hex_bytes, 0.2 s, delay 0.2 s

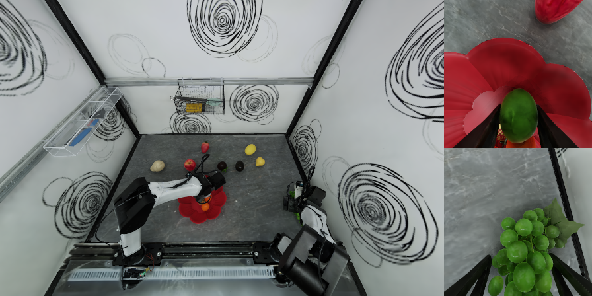R 381 771 267, 17 88 45, 97 -8 -21, 89. L -112 763 334, -22 90 39, 70 -13 70, 49. Camera 799, 0 77 64, 100 0 0

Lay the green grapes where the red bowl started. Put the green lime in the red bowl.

91F78666A8017C38640168078107E07EE7FE804449
